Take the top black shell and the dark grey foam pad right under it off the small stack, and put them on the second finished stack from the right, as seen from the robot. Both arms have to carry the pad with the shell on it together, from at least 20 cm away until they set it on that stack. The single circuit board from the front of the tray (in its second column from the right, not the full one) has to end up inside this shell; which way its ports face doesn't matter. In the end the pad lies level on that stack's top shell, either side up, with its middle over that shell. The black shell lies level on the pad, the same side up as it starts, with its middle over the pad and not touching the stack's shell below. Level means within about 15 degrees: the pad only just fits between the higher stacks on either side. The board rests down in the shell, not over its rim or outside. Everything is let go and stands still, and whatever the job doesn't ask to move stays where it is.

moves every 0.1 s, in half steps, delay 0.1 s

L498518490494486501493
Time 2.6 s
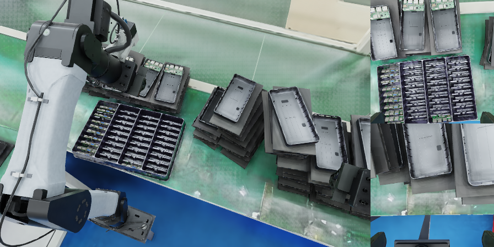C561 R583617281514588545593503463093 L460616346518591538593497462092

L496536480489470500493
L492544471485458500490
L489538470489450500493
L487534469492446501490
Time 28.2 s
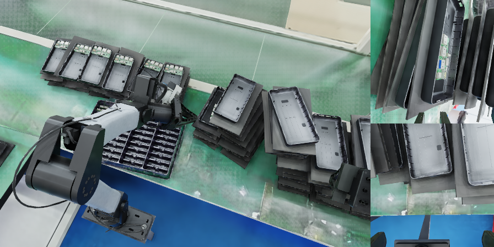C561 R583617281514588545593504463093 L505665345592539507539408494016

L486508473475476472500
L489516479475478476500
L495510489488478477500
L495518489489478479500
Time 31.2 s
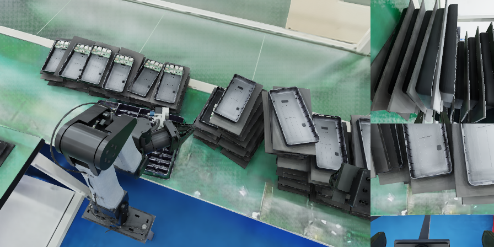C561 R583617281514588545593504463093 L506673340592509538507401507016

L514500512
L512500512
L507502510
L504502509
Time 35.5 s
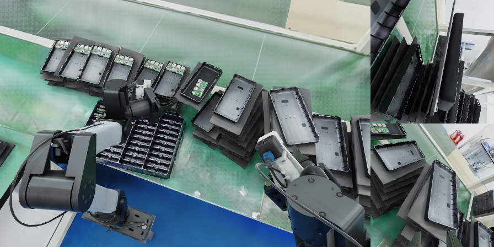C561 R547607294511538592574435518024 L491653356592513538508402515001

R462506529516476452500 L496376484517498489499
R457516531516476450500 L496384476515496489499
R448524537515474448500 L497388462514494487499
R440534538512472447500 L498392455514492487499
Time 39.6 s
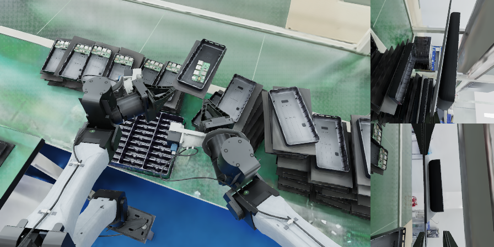C561 R511623333475499597506400500019 L491626343589500545497400507001

R498520516504502490500
R497518512502500490500
R498514512503500492500
R497512514504500494500
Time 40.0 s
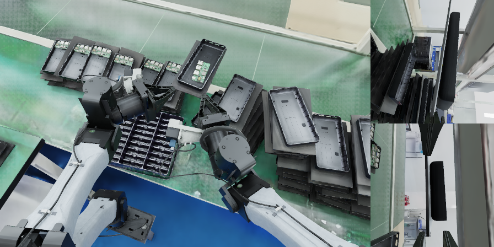C561 R510624336476496597502400496019 L491626343589500545497400507001

R498510510
R496508510
R497502512
R497500512
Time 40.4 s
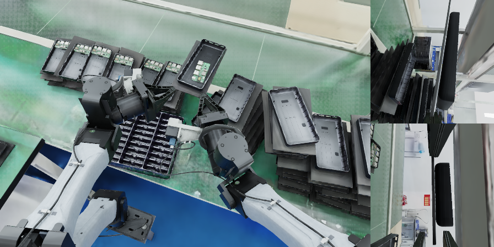C561 R510625338476495597500400495019 L491626343589500545497400507001

R499502507
hold
R500502500500500500481
R500502500500500500482
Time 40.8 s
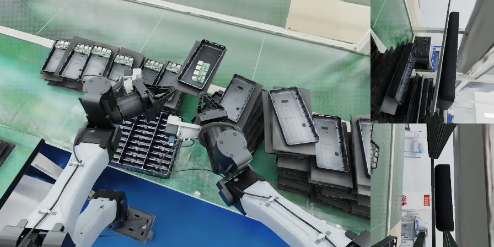C561 R509625339476495597500400495004 L491626343589500545497400507001

hold
hold
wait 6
R475502517496498502500 L474500515495496504499
R451502534493494505500 L447498529492494506499
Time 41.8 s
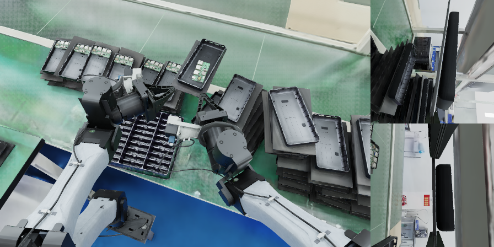C561 R509626339475495597500400495000 L491626344589501545497400507001

R453496533493496505500 L451492527493496505499
R451488534496498506500 L449482528498500505499
R445488539495498509500 L442480533496500506499
R456488534496498506500 L453482527
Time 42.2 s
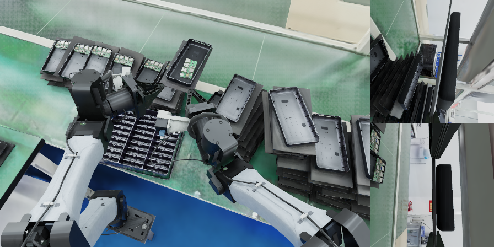C561 R501627345471500596503400501000 L482628348587507550500401514001

R454496535494498507500 L451488527500500504499
R447502538493496509500 L443492531498498505499
R459500531495498509500 L456490525
R461510532495498509500 L456500525501500506499
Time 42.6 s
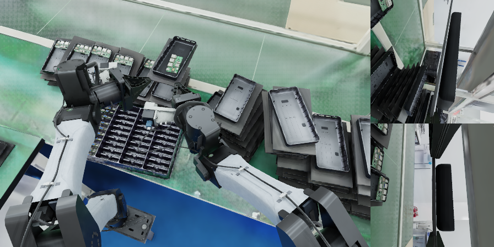C561 R492629351467503594506400505000 L473629354584513552503402519001

R455516537493498509500 L452506529499500507499
R444532543491496510500 L443520535497498508499
R446542542489496511500 L445532534497498508499
R466530527492498508500 L464518522
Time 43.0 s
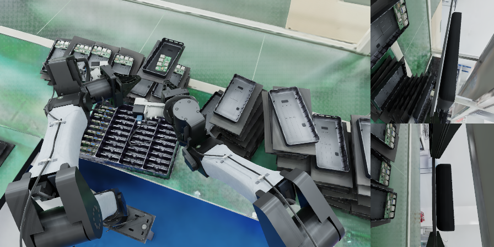C561 R483634357464506593510401510000 L465633359582519554507403524001

R468532527494498507500 L466520523502500506499
R463536531493496509500 L463524526501498506499
R470530526494496507500 L469518520
R469536524494496507500 L471524519500500504499
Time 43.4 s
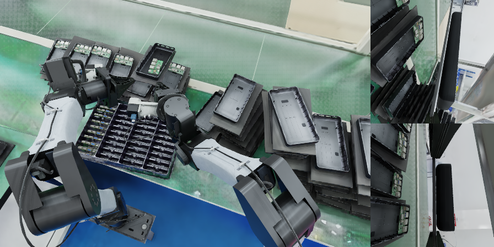C561 R477642361461510592512402516000 L459640362579524556509405529001

R469534524497498508500 L471522519502500504499
R474528522496498506500 L475516517
R479530518496500506500 L479518513501502502499
R480524515 L481512512
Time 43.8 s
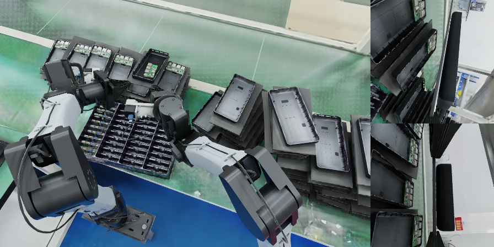C561 R473649364458512590515403519000 L454647365577528557511406532001

R481526517498500505500 L481514512503502501499
R486520513 L484508509
R489514511 L488504507
R489512511 L490502507
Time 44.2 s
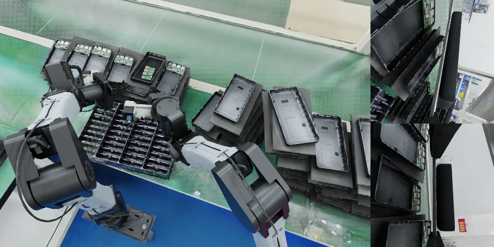C561 R471653366457512589516403521000 L452651366576530557512406533001

R491512510499502503500 L491502508504502498499
R491514510 L490502507
R491514510 L492504506
R491516508 L490506507
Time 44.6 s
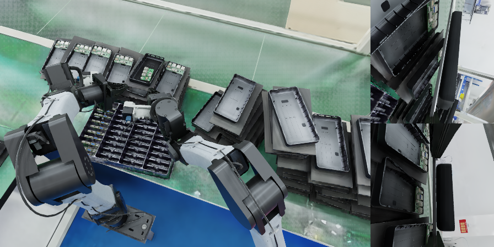C561 R469655367456512589517404521000 L451653367576531557513407534001

R492512508 L493504503
R496508506 L494500502
R498504505 L496494502
R497502503 L496494502
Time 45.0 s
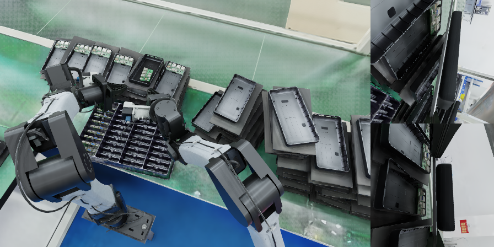C561 R469656367456512589517404521000 L450654368576531557513407534001

R497504503 L496494502
R497502503 L496494502
L498492501
R503498503 L500490500
R503498503 L502490499
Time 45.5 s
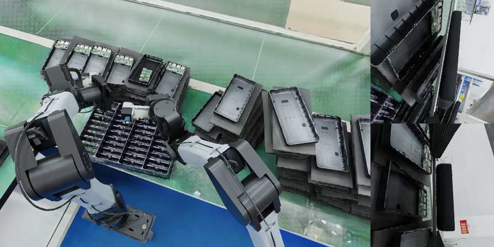C561 R468657367456512589517404521000 L449655368576531557512407533001

R503500503 L503490501
R503500503 L504492500
R503502503 L504494500
R504504500 L504496498
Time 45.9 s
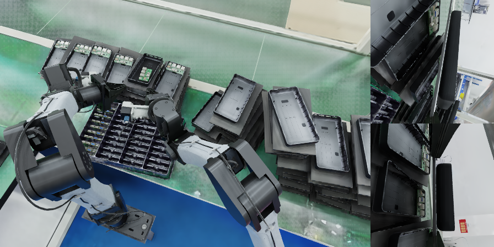C561 R468656367457511589517404521000 L449654368576530557512406532001

R503504501 L504496498
R496510500498504501500 L496502500500504500499
R487516499499506503500 L487506501501508502499
R482522499499508503500 L482512503502508504499
R484526498499506503500 L484514503503508503499
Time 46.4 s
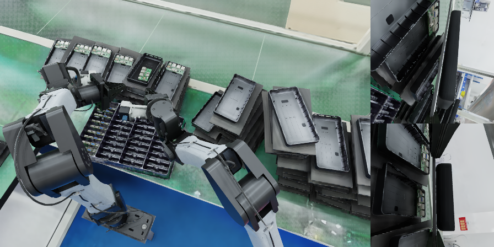C561 R466657368459511591519404520001 L448655369578530555514406531001

R491518499 L491510499
R493518499498504501500 L494508501
R493518499 L492508501501504502499
R493518499 L494510501
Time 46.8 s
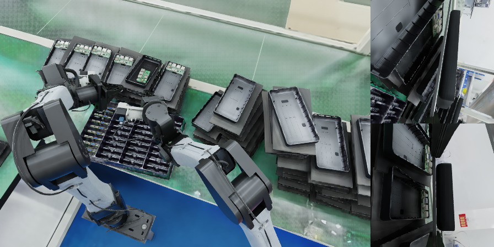C561 R465659368462511592520404519000 L446656369579530554515406530001

R495522498 L495514498
R497524497 L495516498
R497522499 L497514497
R497520499 L498512496
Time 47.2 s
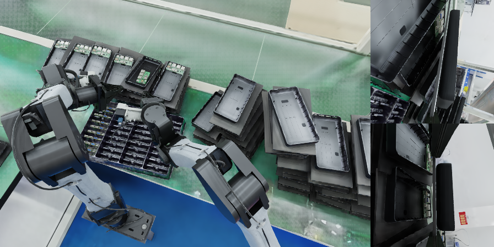C561 R464661368463510592521404519001 L446658369580530552516406529001

R499516498 L498510494
R499514498 L498508494
R499514498 L498508496
R499514498 L498508496
R498514496 L498508496
R498514496 L498508496
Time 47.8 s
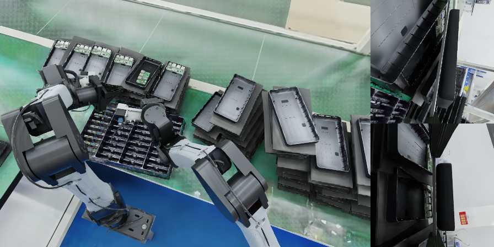C561 R464661368463510592521404519001 L446658369580530552516406529001

R499514498 L498508496
R499514498 L498508496
R499512498 L500506496
R499510498 L500506496
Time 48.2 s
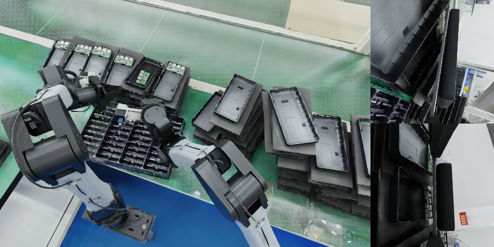C561 R464661368462510592521404519001 L445658369580530552516406529001

R501510497 L501504497
R502508499
R504506498
R504506498
R504506498
R502506499
R502504499
R502504499
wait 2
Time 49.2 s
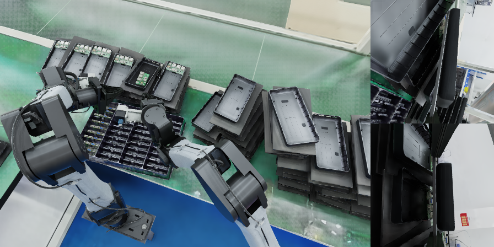C561 R464662367462511592521404520000 L445659369579531553516406531001

hold
R502502499500502500515 L500498500502500499514
R502502499500502500515 L502498499502500499514
R502500499500502500524 L501498502501500502524
R499484498502500504515 L497502503502500506516
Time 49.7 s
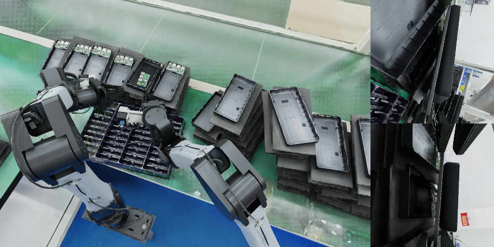C561 R465665367462513592518404521018 L446659368581528552513406531017

R499478498502500506522 L495502504503498507522
R499480498502500506516 L495502504503498507515
R499480498502500506522 L497502503503498507522
R499478498502500506515 L498504501501498506516
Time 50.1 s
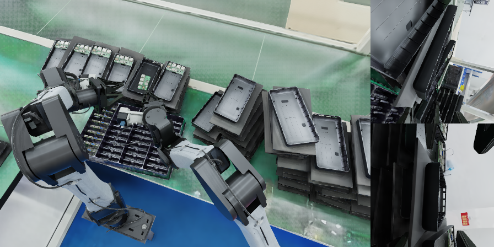C561 R465666367463513592518404521052 L446659368580528552513406531051

R499478498504500505522 L500504500501498506522
R501478497504500505516 L502502499500500504515
R501478497504500505522 L504500498501500502522
R501480497502500506515 L504498498501500502515
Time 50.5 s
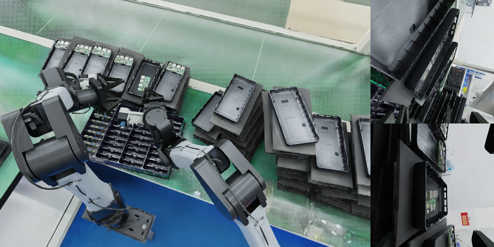C561 R465666367463513592518404521077 L446659368579530553515406531076

R501478497502500506509 L504498498500500500509
R501480497 L504498498
R499478492 L499500494
R498476486 L495500487
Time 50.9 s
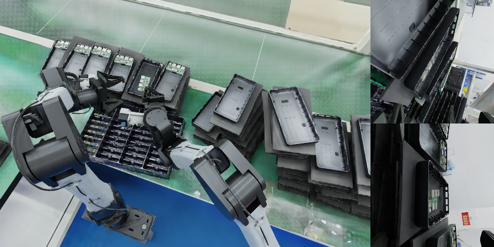C561 R465667367463513592518404522090 L446659368579530553515406531089

R496474476 L487498479
R495468467504500505500 L482496473
R493458462506500504500 L472488470507500501500
R486452456504498505500 L469476472510502502500
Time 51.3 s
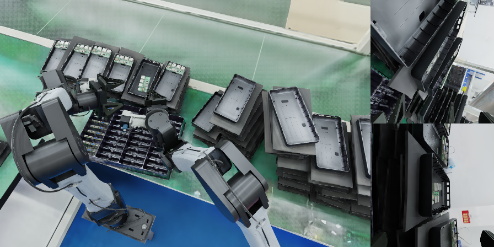C561 R467667364464514592518404522090 L445660364580532551514408536089

R485438459504498505500 L471458478512502503500
R487428464504498505500 L469438489518502506500
R490420467504500505500 L469418498523502508500
R491416469 L470408500522502506500
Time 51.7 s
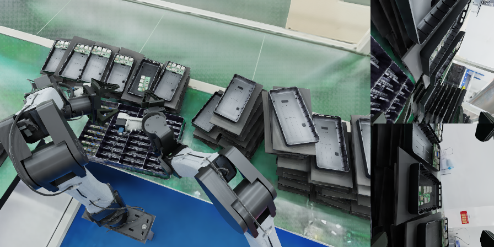C561 R466659358463513592519404521090 L443656358580533550513409538089

R491414469 L471408499519502505500
R490414467 L471410497519500505500
R492436475 L475434502520500507500
R493458483 L481456506518500506500
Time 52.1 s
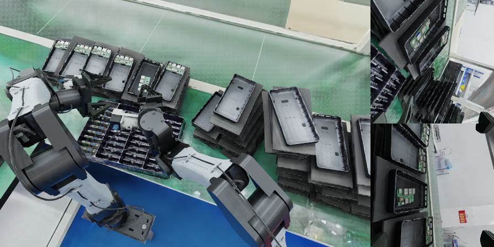C561 R465648355464512592519404520090 L440645357580532551515408535089

R493480490 L486472508514500503500
R492488492 L486476508511500500500
R492488492 L486476508511498500500
R492488491 L486478508511498500500
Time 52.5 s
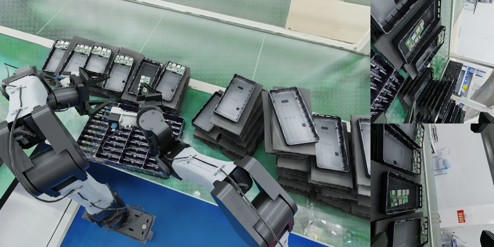C561 R466647355464512593519404520090 L440644357580532551516407533089

R492486492 L489486505506498499500
R493486494 L493490503
R497488497 L497494503
R500492500
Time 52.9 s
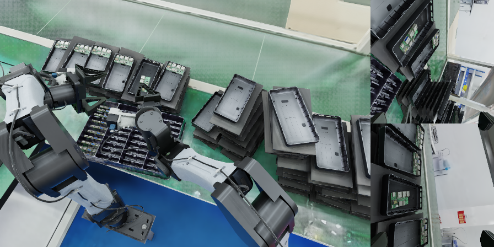C561 R465646354463511592520404520090 L439641358580530553516406530089

R500496500
hold
hold
hold
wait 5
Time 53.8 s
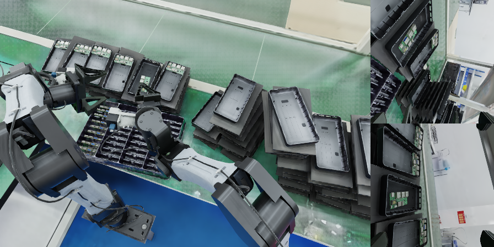C561 R465646354463511592520404520090 L439641358580530553516406530089

hold
hold
hold
hold
